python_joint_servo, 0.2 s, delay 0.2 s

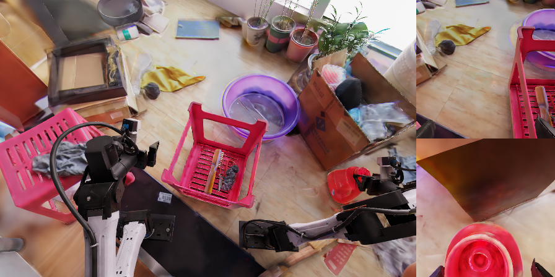R joints -71 117 88 -50 -41 -70, 246 -602 199, 67 7 -73, 8 -100 -2, 75. L joints 10 42 56 -49 18 12, 244 231 383, 82 -17 -54, -20 -98 1, 91. Camera -25 16 1001, 43 1 -90, 7 -100 2
right.servo_j([-1.232, 2.035, 1.535, -0.865, -0.709, -1.220])
right.gripper.move(0.075)
left.servo_j([0.167, 0.733, 0.981, -0.861, 0.315, 0.206])
left.gripper.move(0.091)

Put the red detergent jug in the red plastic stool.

right.servo_j([-1.216, 2.038, 1.546, -0.881, -0.688, -1.225])
right.gripper.move(0.069)
left.gripper.move(0.092)
